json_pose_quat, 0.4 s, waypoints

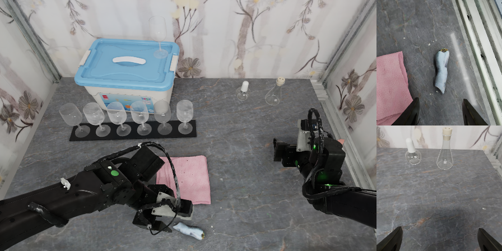R 382 -315 85, 89 1 -46, 1 -100 0, 93. L 148 52 77, -17 -54 -82, -96 26 3, 56. Camera -6 -2 712, 58 2 -81, 2 -100 -1
{"right": {"position": [0.382, -0.315, 0.085], "rotation": [0.001, -0.855, -0.007, -0.519], "gripper": 0.093}, "left": {"position": [0.148, 0.052, 0.077], "rotation": [0.244, 0.582, -0.757, 0.170], "gripper": 0.056}}

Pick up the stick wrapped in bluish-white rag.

{"left": {"position": [0.139, 0.029, 0.017], "rotation": [0.244, 0.565, -0.770, 0.169], "gripper": 0.055}}
